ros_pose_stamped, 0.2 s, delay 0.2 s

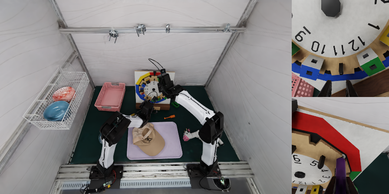R 500 -87 290, 87 -12 -48, 1 -97 25, 16. L 469 45 129, 97 -4 -24, -18 -78 -60, 19. Camera -121 64 881, 64 -1 -77, -2 -100 0
right_pose: {position: {x: 0.5002, y: -0.0867, z: 0.2898}, orientation: {x: 0.858, y: 0.067, z: 0.498, w: 0.106}}
right_gripper: {position: 0.0160}
left_pose: {position: {x: 0.4690, y: 0.0449, z: 0.1291}, orientation: {x: -0.738, y: 0.273, z: -0.587, w: 0.190}}
left_gripper: {position: 0.0190}

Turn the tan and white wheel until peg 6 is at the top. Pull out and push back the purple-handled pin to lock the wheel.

right_pose: {position: {x: 0.5002, y: -0.0874, z: 0.2898}, orientation: {x: 0.857, y: 0.068, z: 0.500, w: 0.109}}
right_gripper: {position: 0.0296}
left_pose: {position: {x: 0.4690, y: 0.0447, z: 0.1289}, orientation: {x: -0.738, y: 0.273, z: -0.587, w: 0.190}}
left_gripper: {position: 0.0545}
